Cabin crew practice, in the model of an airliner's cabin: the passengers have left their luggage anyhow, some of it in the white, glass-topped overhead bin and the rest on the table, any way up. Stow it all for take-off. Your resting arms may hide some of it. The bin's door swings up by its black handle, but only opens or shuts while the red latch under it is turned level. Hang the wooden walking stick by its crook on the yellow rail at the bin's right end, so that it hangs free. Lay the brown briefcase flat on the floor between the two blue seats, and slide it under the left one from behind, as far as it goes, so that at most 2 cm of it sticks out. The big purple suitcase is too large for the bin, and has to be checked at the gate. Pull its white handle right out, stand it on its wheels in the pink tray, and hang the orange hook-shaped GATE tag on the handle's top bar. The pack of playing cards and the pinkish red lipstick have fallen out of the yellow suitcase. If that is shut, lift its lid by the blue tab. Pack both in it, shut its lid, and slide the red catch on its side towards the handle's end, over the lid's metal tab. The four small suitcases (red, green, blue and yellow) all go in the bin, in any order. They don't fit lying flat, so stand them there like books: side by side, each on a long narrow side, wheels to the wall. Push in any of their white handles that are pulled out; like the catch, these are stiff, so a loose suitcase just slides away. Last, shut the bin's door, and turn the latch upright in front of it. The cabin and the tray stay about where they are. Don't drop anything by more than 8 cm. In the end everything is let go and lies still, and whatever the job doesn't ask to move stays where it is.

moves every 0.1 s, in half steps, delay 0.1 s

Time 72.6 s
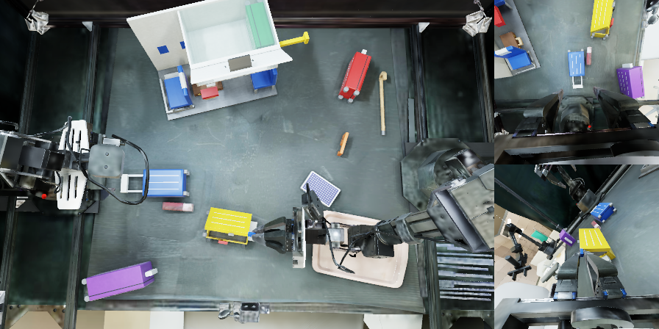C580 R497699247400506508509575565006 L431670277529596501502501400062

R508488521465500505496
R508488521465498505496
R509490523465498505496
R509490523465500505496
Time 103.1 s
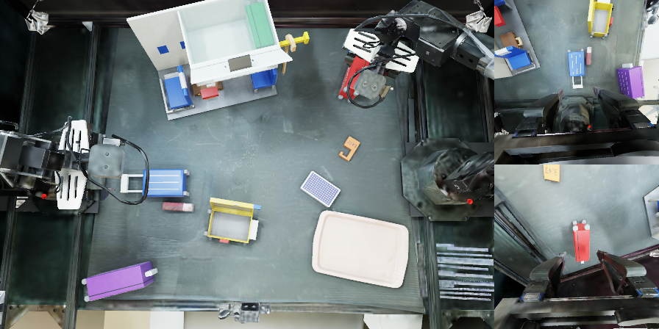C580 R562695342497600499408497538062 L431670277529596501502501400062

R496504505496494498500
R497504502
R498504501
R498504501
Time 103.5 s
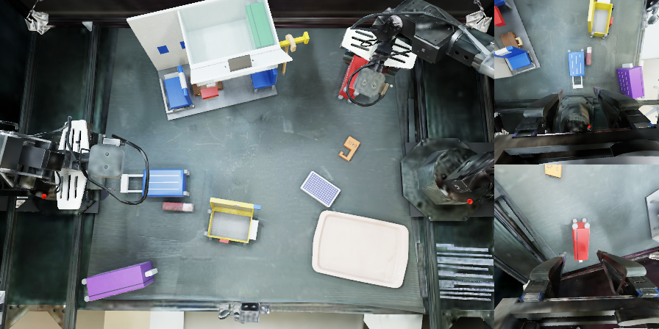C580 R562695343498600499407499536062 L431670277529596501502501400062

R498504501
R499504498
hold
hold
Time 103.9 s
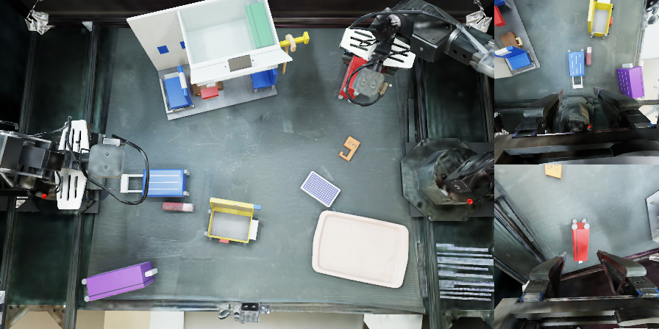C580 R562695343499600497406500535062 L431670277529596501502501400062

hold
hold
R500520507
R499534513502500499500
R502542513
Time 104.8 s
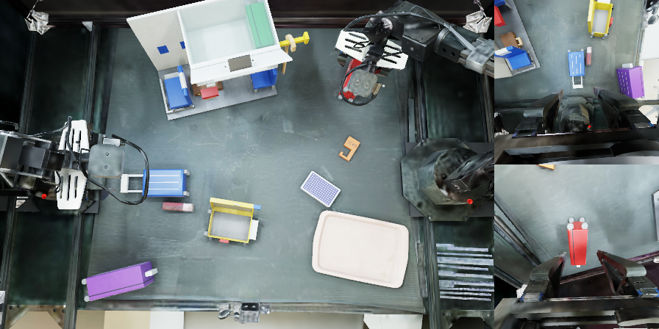C580 R561701345498600498406499535062 L431670277529596501502501400062

R510526493
R511524495
R511524495
R510522493
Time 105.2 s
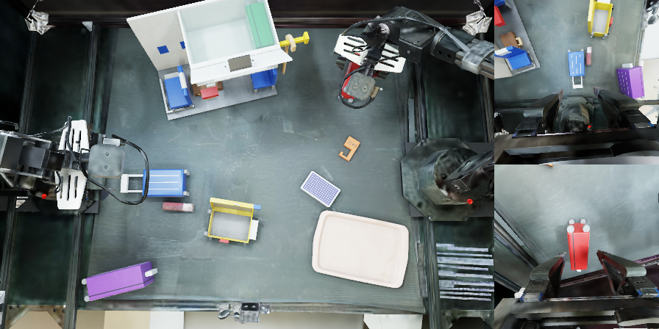C580 R561705345498600498406499535062 L431670277529596501502501400062

R510520493498500497500
R510514493
R510510493
R508508494
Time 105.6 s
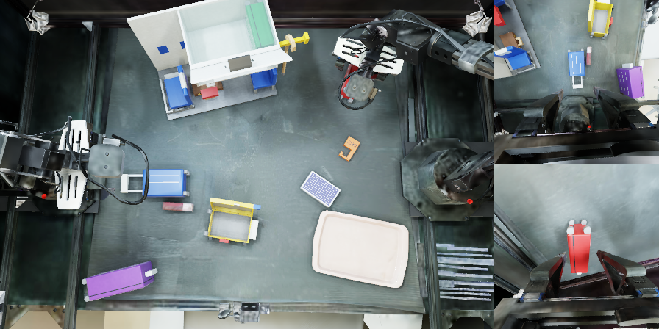C580 R561707345499600498406499535062 L431670277529596501502501400062

R508508494
R509506496
R507504495
R503502498
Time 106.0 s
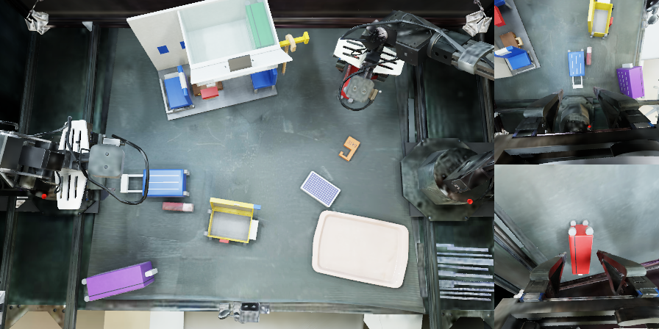C580 R562708344499600497406500535062 L431670277529596501502501400062

hold
hold
hold
R500500500500500500466
R501500502500500500466
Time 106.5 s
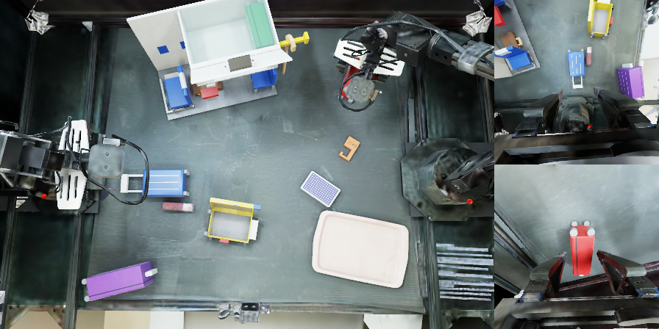C580 R562708344500600497406501535056 L431670277529596501502501400062

R500500500500500500478
R501500502500500500490
R500500500500500500489
R500500500500502500489
R505470494496500498490
R511440485493500493490
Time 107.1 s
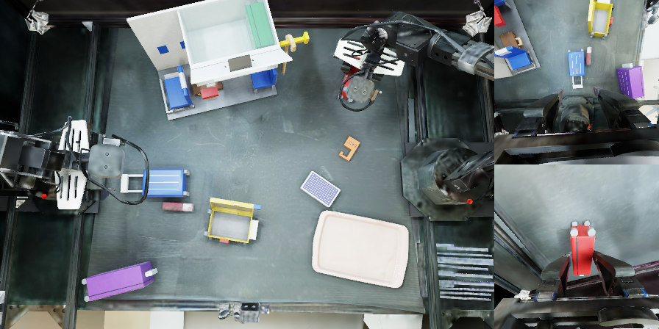C580 R562708344500600496406502535040 L431670277529596501502501400062

R494418485498504497490
R475412488505508504490
R440438459508524504490
R409460427509540506490
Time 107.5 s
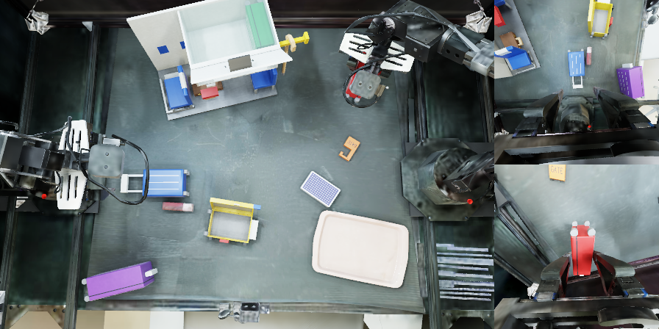C580 R563698340503600494409505541040 L431670277529596501502501400062

R394480398508548504490
R394486388505550504490
R397490392505554504490
R399494395505556504490
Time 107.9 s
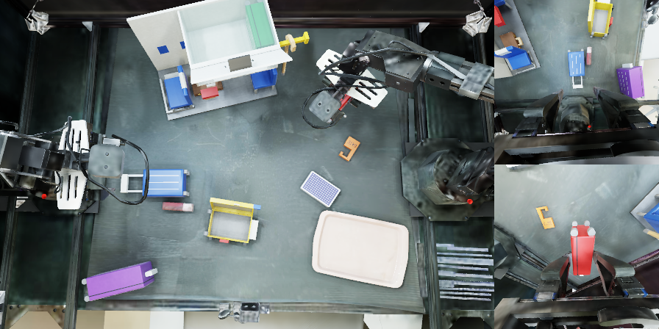C580 R547695324501600496428503569040 L431670277529596501502501400062

R399500405504558502490
R399500415503560500490
R396500432503562500490
R393498441503564500490
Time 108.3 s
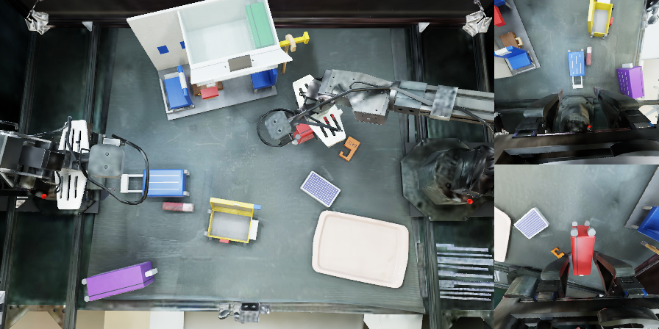C580 R532697309501600498462502592040 L431670277529596501502501400062

R391498452502566503490
R386498460502564503490
R382498468503562508490
R382498471504560509490
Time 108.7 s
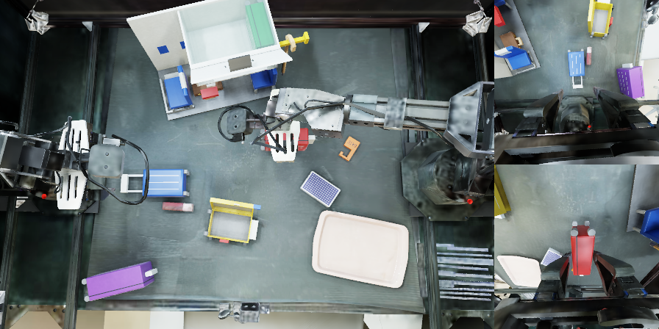C580 R515698302501600499505501600040 L431670277529596501502501400062

R401508477502544513490
R422522486502526513490
R456536489501510509490
R478544493501502504490
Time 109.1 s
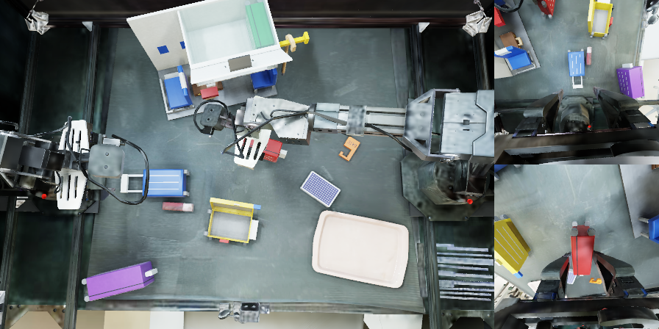C580 R502704299498600500531500595040 L431670277529596501502501400062

R490524492
R494508492
R494496492
R494496492
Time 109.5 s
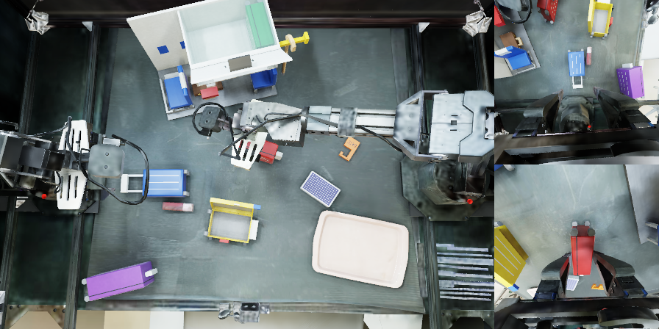C580 R501708299498600500532500595040 L431670277529596501502501400062

R491496491
R491496491
R494496492
R491496491
R491496491
R493496493
R494496492501498504521
R494496492501498504521
R491494491501498504515
R494492492
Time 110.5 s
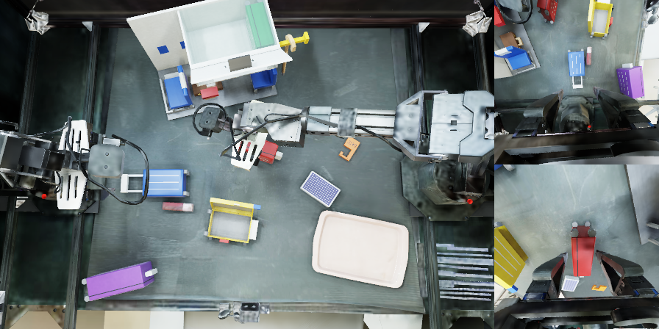C580 R501709299497600501531500595058 L431670277529596501502501400062

R495492493
R496492498
R497492500
R492464503501500504500
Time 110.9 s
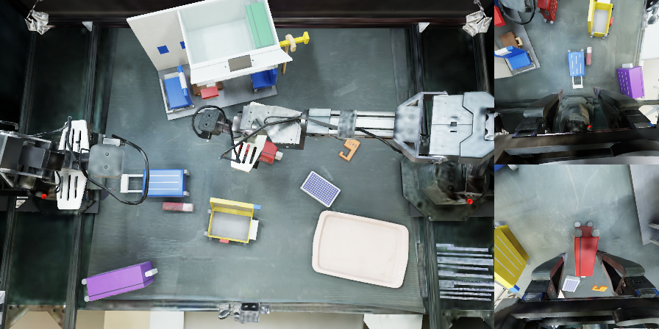C580 R500709298497600501531500595060 L431670277529596501502501400062

R489436505500500507500
R486420508494496533500
R487422509489490557500
R506428508492492572500
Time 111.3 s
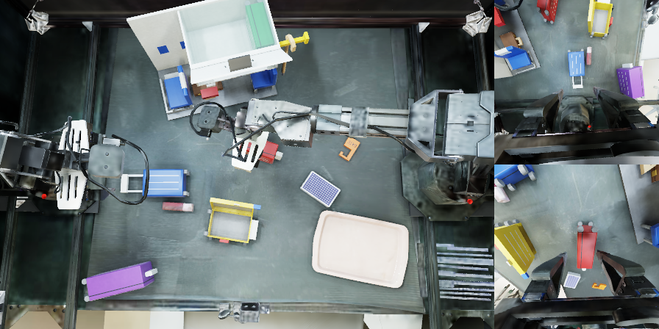C580 R499700297486599498527506596060 L431670277529596501502501400062

R527438508496498574500
R540450498505504573500
R544460493508510570500
R549478493513518564493
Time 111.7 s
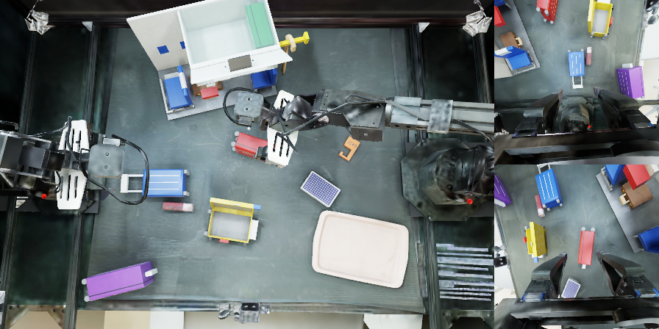C580 R502689297444583496518517597060 L431670277529596501502501400062

R550490494518524561493
R548508488521522554488
R548520481522520548492
R552536483523518540488
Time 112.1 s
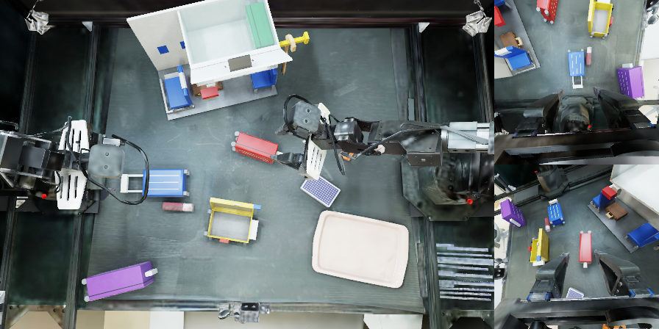C580 R510685295418556512524515596049 L431670277529596501502501400062

R556546485525518532491
R554556489525512519487
R551568489525506507491
R545570495518504495495
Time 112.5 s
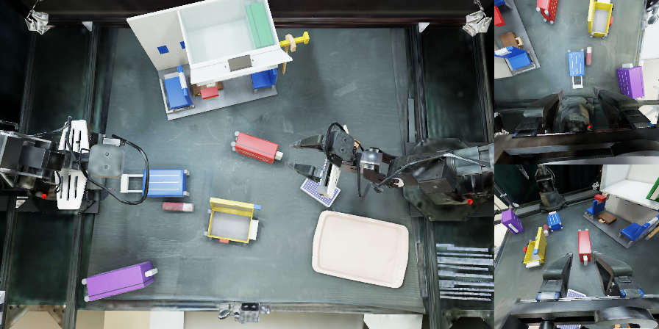C580 R518690291410536525530508595033 L431670277529596501502501400062

R540570498511502488500
R526552502505502487500
R514534502503502490500
R510526500503500493500
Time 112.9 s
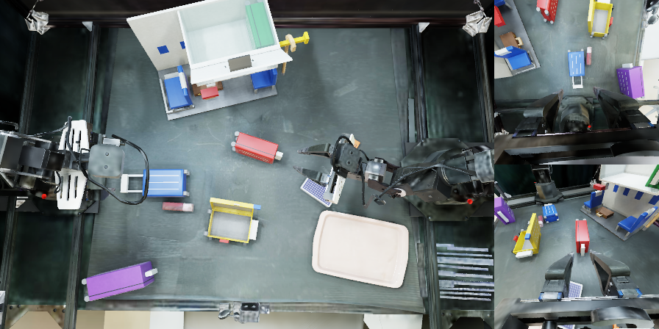C580 R523697291411536529532502595031 L431670277529596501502501400062

R510524500503500493500
R508522501503498493500
R508520501501498494500
R507516503
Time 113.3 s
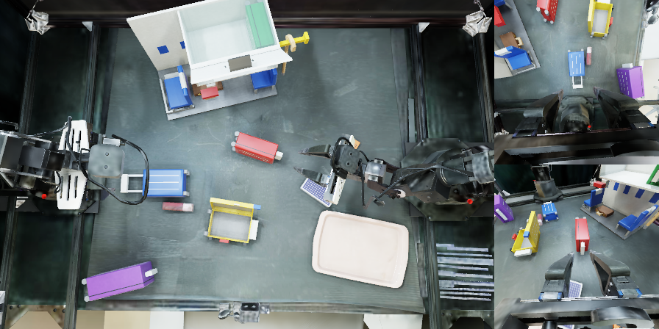C580 R523698290411537528531501595031 L431670277529596501502501400062

R503508505
R502504503
R502502503
hold
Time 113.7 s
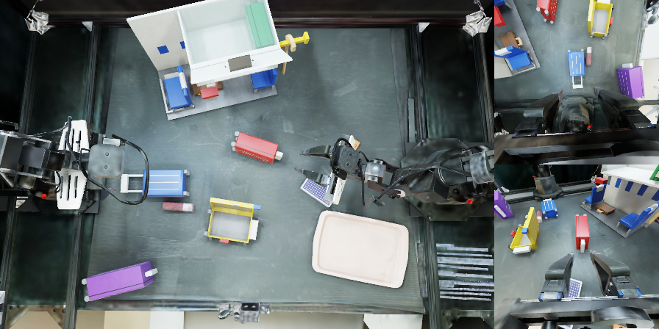C580 R524700290412538528531501595031 L431670277529596501502501400062

hold
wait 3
R484516509
R473528517
R466528521
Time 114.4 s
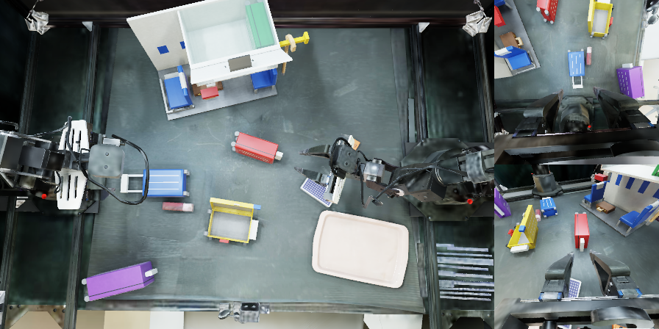C580 R523702291412539528531501595031 L431670277529596501502501400062

R473516514
R473510507
R471506504
R471506504
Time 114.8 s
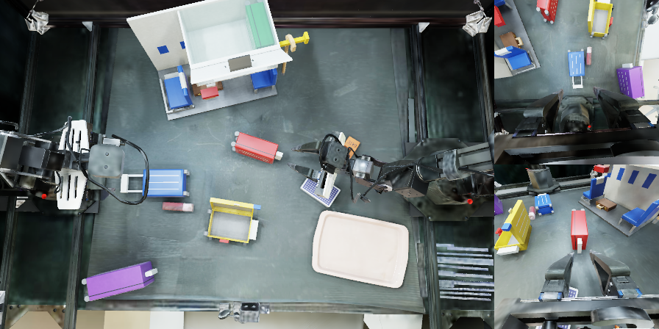C580 R520707294412539528531500595031 L431670277529596501502501400062

R473504504
R475502503498498501500
R478502503
R478502503
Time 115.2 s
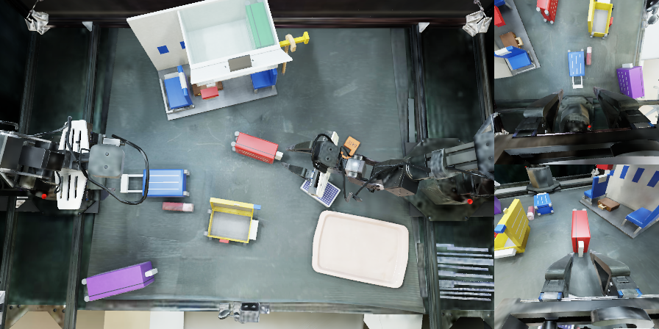C580 R516708295412539528530500595031 L431670277529596501502501400062

R478502501
R482498503
R488496501
R490494500
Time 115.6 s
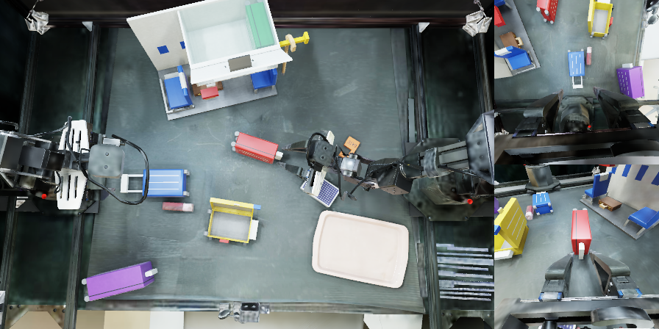C580 R515710295412540527530500595031 L431670277529596501502501400062

R490494500
R492494499
R490492500
R493496500
R496496501
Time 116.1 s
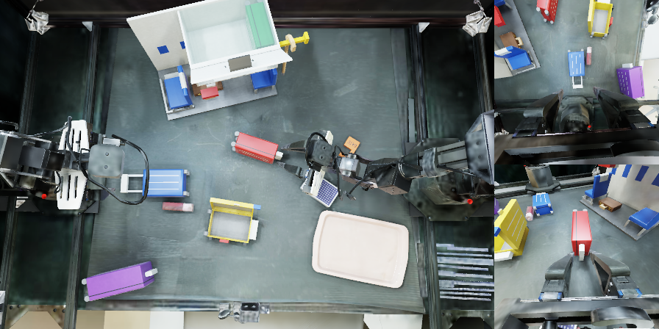C580 R514709295412539527530501595031 L431670277529596501502501400062

hold
hold
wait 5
R500500500500500500470
R499498498500500500470
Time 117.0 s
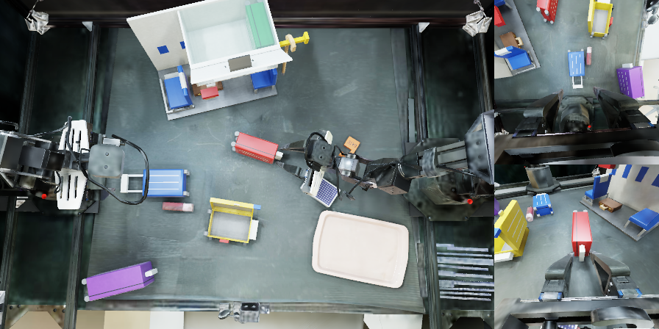C580 R513709295412539527530501595024 L431670277529596501502501400062

R500500500500500500484
R499498498500500500492
R499498498500500500492
R500498500500500500492
R505480494501498494492
R510460490500496490492
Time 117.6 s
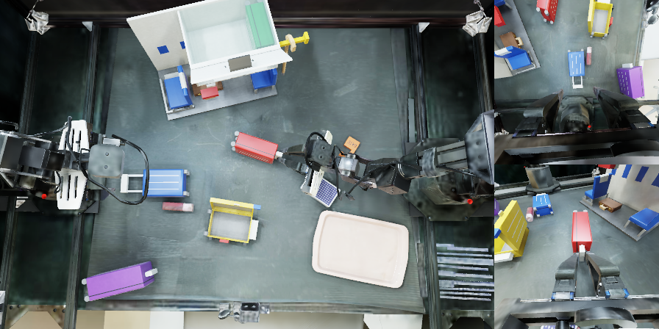C580 R513709295413540528530501595010 L431670277529596501502501400062

R502430489504500495492
R491410487505504504492
R481402494507522510492
R486430498504524509492
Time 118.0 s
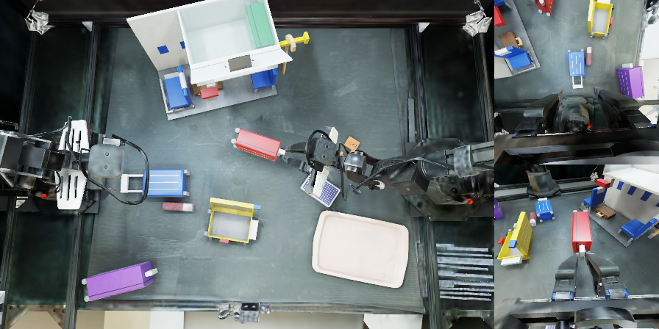C580 R514697295414541531533496594010 L431670277529596501502501400062

R487430502503540508492
R489422515505562507492
R493410517503580508492
R497418510499584506492
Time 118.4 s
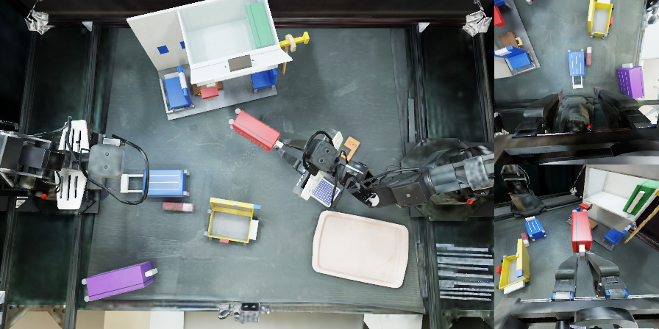C580 R512683297425535555557494582010 L431670277529596501502501400062

R497430507496582501492
R488436496496576501492
R479438488496572501492
R465454493494554502492
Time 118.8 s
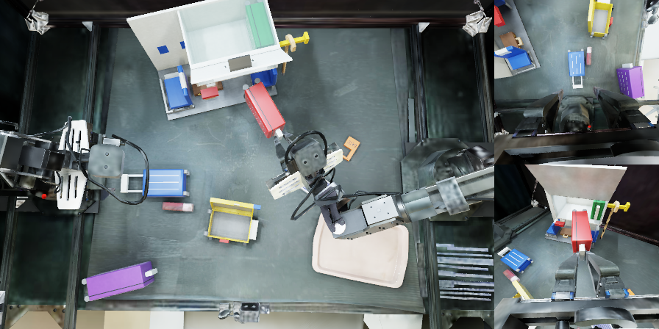C580 R513670299460536584590497544010 L431670277529596501502501400062

R454470501493538505492
R457494518496516505492
R463510538498504504492
R477510531
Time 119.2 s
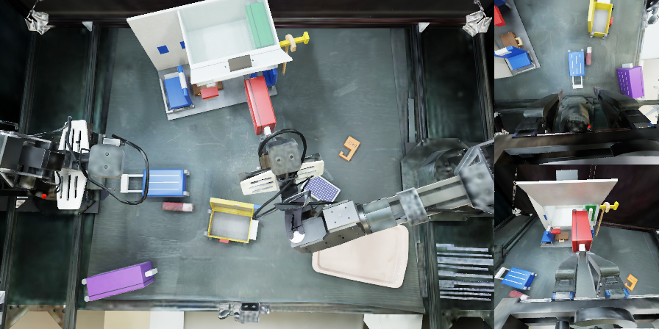C580 R507667299477539589597500525010 L431670277529596501502501400062

R486500515
R490494502
R490496500
R492494499
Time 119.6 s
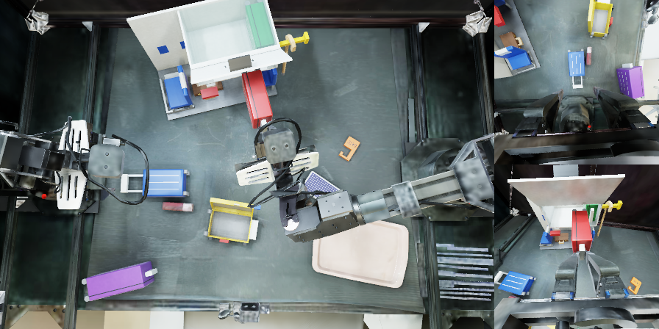C580 R506668302478540589597501524010 L431670277529596501502501400062

R490492500
R493494500
R494496499
hold
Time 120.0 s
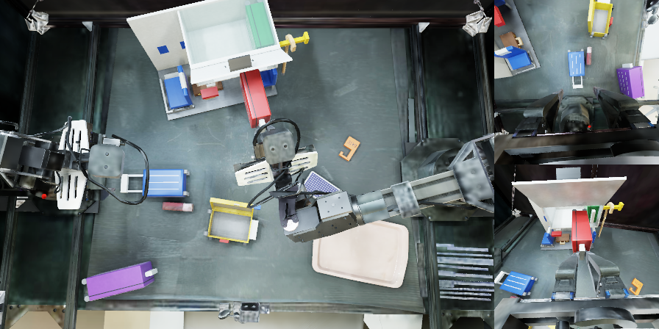C580 R505668302477539589597501525010 L431670277529596501502501400062

hold
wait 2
R497506510
R492514520
R492516527
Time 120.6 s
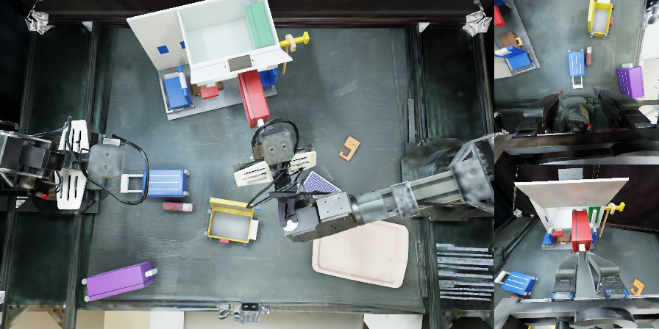C580 R504668302476539589597501526010 L431670277529596501502501400062

R496518532
R500514527
R503512525
R503512522
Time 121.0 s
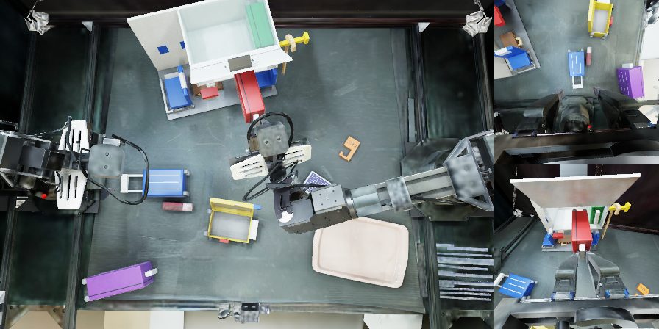C580 R502670305475539589596501526010 L431670277529596501502501400062

R503510525
R505510521
R505510521500504497492
R505510521
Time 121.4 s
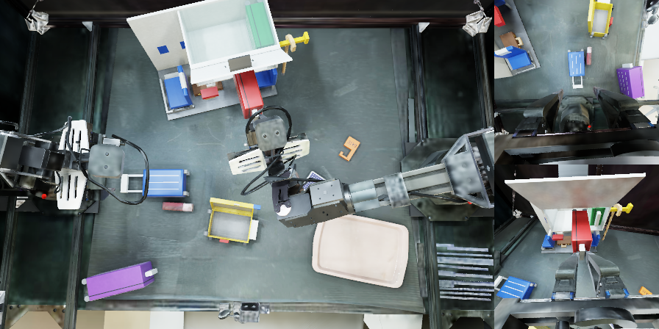C580 R502670308475539589596501526010 L431670277529596501502501400062

R504510524
R505506521
R506506513
R506504508
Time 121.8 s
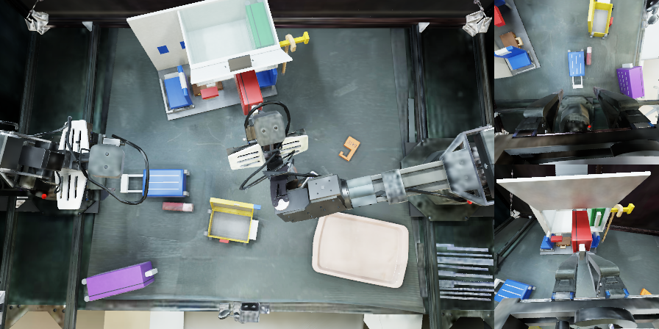C580 R502671310476539589597501526010 L431670277529596501502501400062

R507506507
R506506508
R506504508
R506504505
R505504504
R504502502
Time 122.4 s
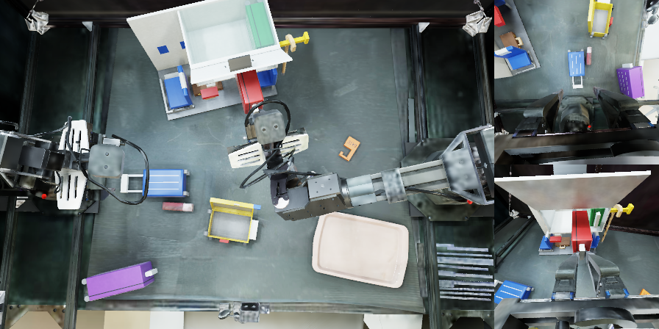C580 R502671311477539589597501525010 L431670277529596501502501400062

hold
hold
R494502523
R488504545
R485502559
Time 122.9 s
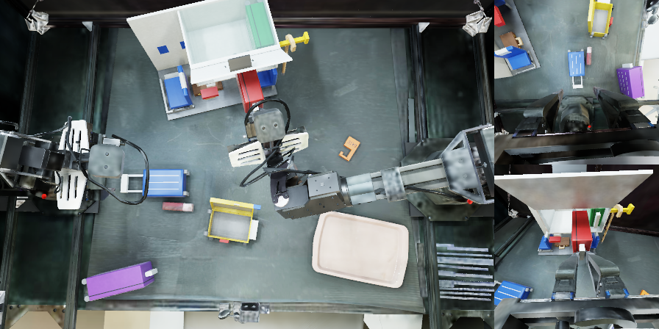C580 R502672313477539589597500525010 L431670277529596501502501400062

R487502558
R485498552
R486498549
R487498551
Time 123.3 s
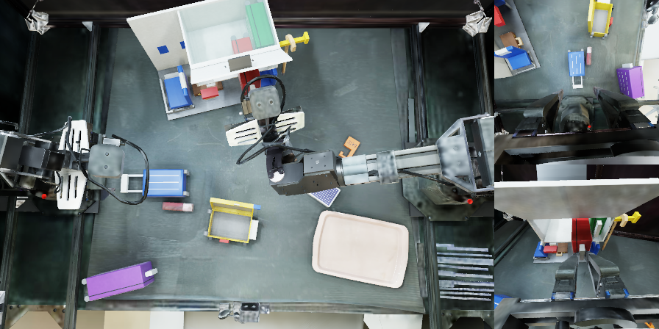C580 R501672323477539589597499525010 L431670277529596501502501400062

R490498551
R490498531
R491498529
R488498528
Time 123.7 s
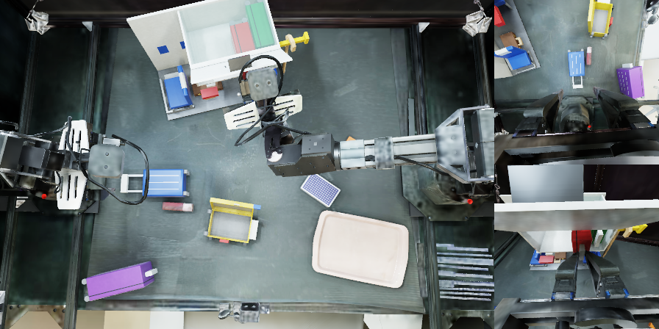C580 R500672330477539589597499525010 L431670277529596501502501400062

R489498530
R492498523
R493498517
R492498516
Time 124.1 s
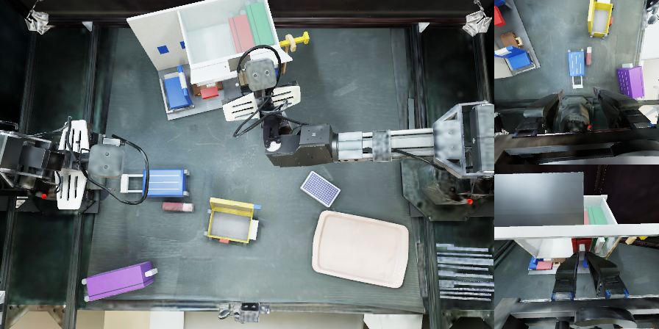C580 R499672335477539589597499525010 L431670277529596501502501400062

R491498519
R492498520
R494498519
R492498516
